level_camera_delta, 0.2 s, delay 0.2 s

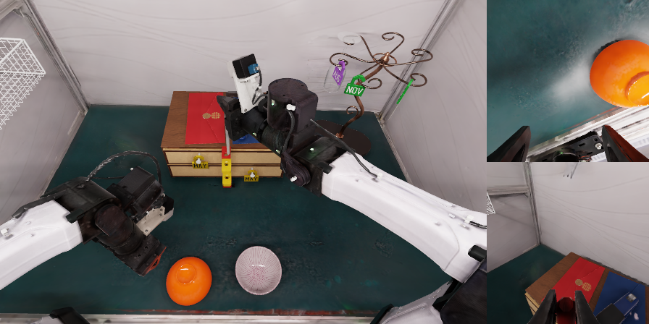R -25 349 433, -61 13 78, 79 -1 62, 18. L -206 584 186, 2 100 2, 84 0 -54, 70. Camera 688, 3 79 61, 100 -3 0

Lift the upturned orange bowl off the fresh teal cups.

R500500500500500500495 L592494471499545502501
